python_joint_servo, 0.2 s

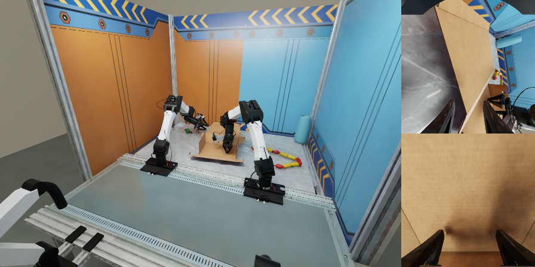R joints 39 123 92 -58 -1 -57, 312 -44 21, 0 1 -100, 99 12 0, 80. L joints 2 130 94 -25 57 -11, 509 186 83, 30 -83 -47, -21 -54 82, 44. Camera -828 -270 634, 86 33 -39, 36 -93 0
right.servo_j([0.689, 2.151, 1.597, -1.010, -0.011, -0.994])
right.gripper.move(0.080)
left.servo_j([0.039, 2.261, 1.635, -0.428, 0.999, -0.199])
left.gripper.move(0.044)

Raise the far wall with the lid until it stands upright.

right.servo_j([0.689, 2.153, 1.602, -1.016, -0.008, -0.989])
left.servo_j([0.039, 2.285, 1.642, -0.417, 1.021, -0.195])
